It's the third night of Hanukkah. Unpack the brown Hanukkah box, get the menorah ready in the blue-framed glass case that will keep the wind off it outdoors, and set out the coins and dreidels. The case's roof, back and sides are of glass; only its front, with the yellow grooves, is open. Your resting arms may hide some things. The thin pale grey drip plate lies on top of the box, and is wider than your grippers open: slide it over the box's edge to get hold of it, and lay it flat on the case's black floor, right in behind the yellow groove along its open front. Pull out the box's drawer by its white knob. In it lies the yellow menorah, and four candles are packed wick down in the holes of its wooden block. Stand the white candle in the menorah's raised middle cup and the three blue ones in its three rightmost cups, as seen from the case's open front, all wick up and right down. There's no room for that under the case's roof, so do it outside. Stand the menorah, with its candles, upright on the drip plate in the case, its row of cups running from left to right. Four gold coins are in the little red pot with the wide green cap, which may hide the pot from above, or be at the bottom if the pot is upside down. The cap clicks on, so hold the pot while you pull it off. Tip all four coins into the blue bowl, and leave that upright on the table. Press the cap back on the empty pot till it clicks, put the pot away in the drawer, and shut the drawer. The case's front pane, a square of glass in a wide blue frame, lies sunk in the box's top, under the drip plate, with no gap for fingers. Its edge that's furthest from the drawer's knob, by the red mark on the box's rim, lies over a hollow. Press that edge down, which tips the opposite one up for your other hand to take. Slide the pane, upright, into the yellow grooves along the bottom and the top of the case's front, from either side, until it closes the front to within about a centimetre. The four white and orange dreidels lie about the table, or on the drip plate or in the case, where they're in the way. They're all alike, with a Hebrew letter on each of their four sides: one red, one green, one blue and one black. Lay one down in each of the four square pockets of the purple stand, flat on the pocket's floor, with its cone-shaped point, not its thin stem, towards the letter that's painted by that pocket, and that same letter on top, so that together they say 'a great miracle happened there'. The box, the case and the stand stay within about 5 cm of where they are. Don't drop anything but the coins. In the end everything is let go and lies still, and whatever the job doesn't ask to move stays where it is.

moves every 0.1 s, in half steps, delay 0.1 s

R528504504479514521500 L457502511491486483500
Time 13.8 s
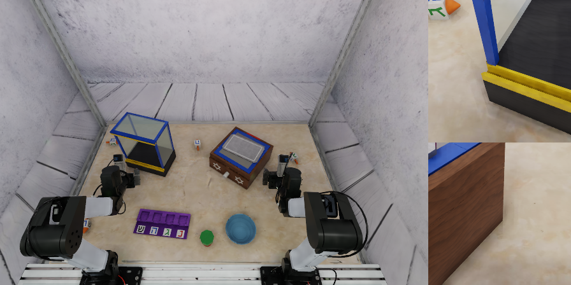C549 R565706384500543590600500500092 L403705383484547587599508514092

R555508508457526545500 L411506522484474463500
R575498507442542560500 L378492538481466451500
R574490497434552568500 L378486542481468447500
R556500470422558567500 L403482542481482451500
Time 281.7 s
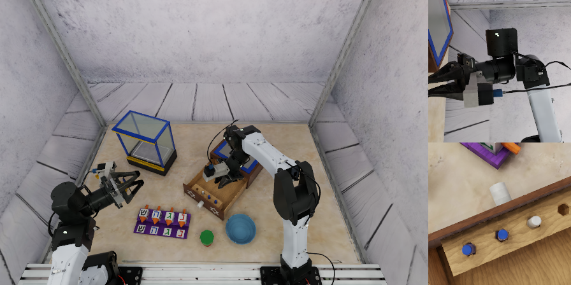C549 R502691355450582472451500587024 L442651341581502559503400499050

hold
hold
hold
hold
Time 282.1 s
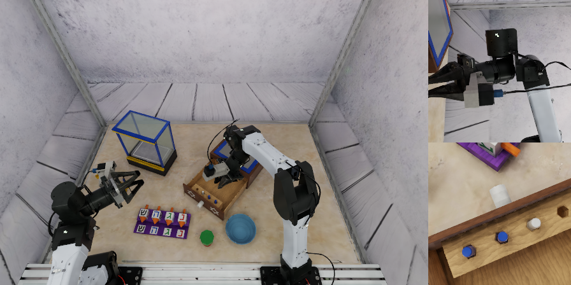C549 R502691355450582472451500587024 L442651341581502559503400499050

R488520497
R475538492
R469546492
R468540500
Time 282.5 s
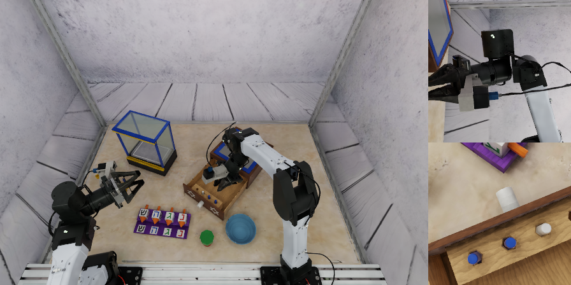C549 R501695351452582469450503586024 L442651341581502559503400499050

R473530510506504504500
R477526514506506504500
R479524511504504504500
R479522509504504502500
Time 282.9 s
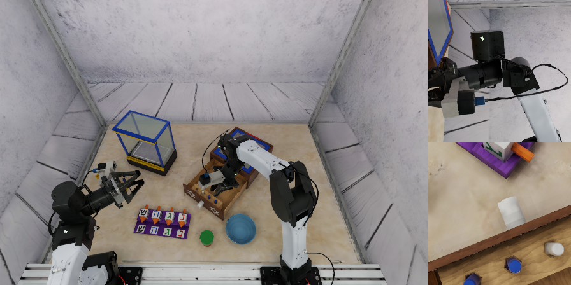C549 R498699351451582470450502587024 L442651341581502559503400499050

R479522509
R478524507
R480526507
R480528507
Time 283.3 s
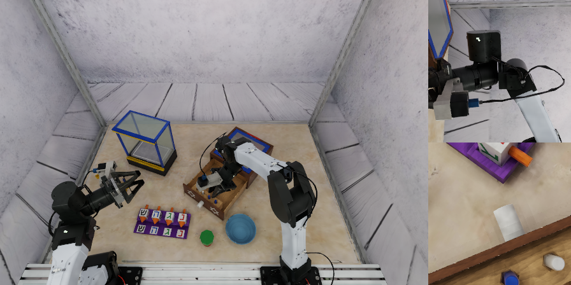C549 R496701350451582470450501587024 L442651341581502559503400499050

R480530505
R480530505
R485526509
R489520511
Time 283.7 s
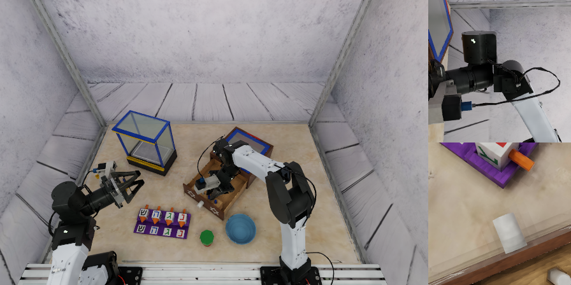C549 R494703349451582471450501587024 L442651341581502559503400499050

R491518513
R493518510
R495518510
R495516508
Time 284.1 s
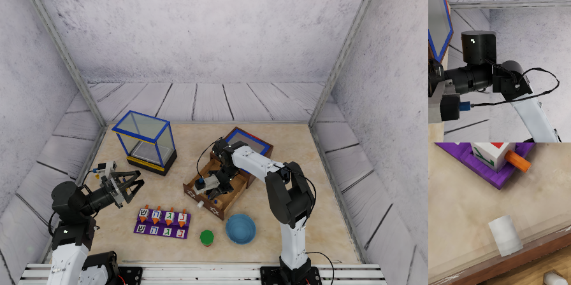C549 R494704349450582471450500587024 L442651341581502559503400499050

R495516508
R495516508
R495516508
R495516508
R497516508
R496516504
R498516502
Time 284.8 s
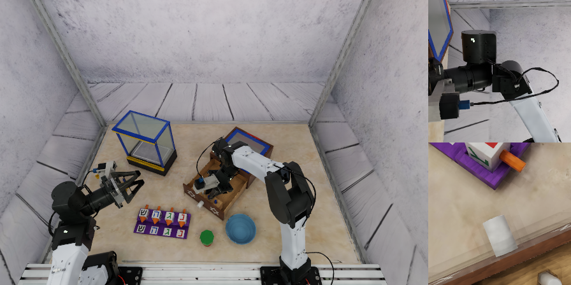C549 R493704350449582472451499587024 L442651341581502559503400499050

R500512502
R500512500
R500512500
R500512500
R500512500
R500512500
R502512500
R502510500
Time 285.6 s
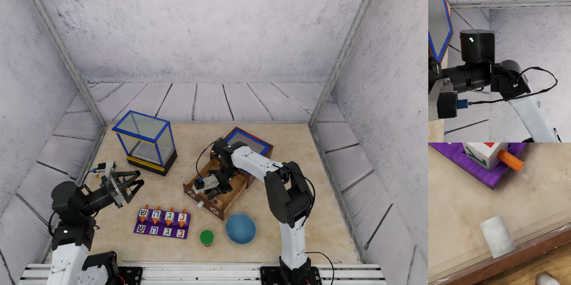C549 R493705350450582472451500587024 L442651341581502559503400499050

R502506500
R500504500
R502504500
R502504500
R502504500500500500482
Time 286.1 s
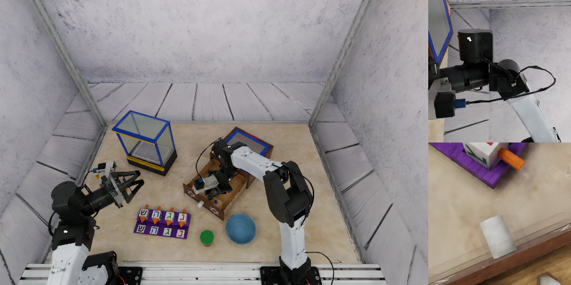C549 R493705350450582472451500587024 L442651341581502559503400499050

R502504500500500500482
R502504500500500500492
hold
hold
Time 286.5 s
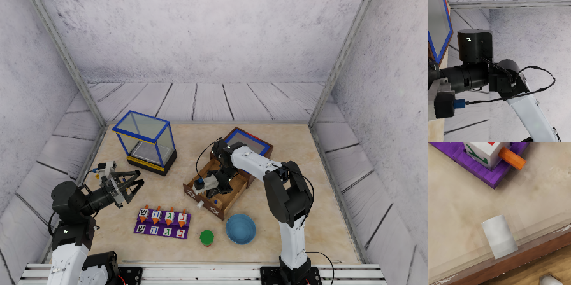C549 R493705350450582472451500587008 L442651341581502559503400499050

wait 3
R502502502
hold
R502502504
R502502504
R502502502
R502502502
R502480502
R502456502
R502422502
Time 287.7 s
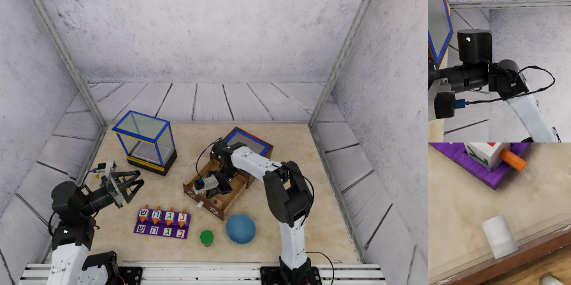C549 R493705350450581471451501587008 L442651341581502559503400499050

R502388502
R494368506500510502500
R487362513498522504500
R458368533489554513500
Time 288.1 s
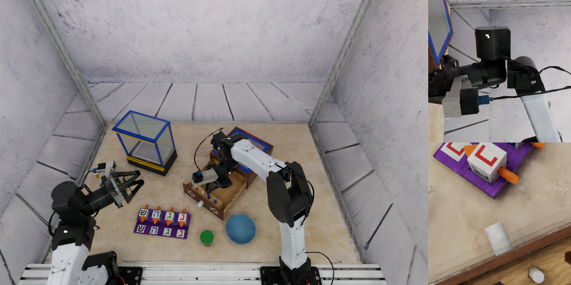C549 R492692352449582472454502589008 L442651341581502559503400499050

R437376546477580520500
R423386547462598529500
R411384554456604537500
R407378554447602548500
